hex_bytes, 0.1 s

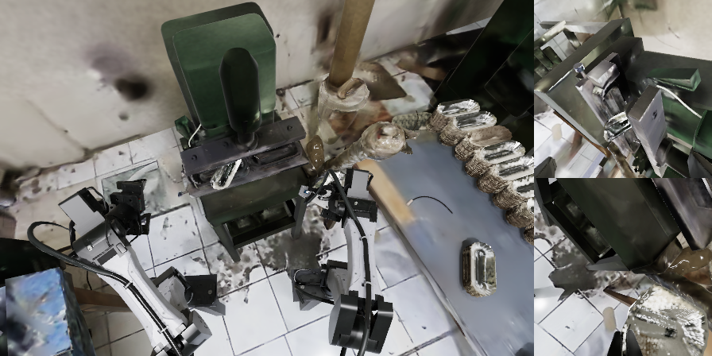R 153 854 375, -30 81 51, 33 -41 85, 2. L -331 698 311, 7 65 75, 5 -76 65, 92. Camera 984, -2 88 47, 100 2 0

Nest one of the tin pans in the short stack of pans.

7288347C67CB74A957FFF800800800800800800000
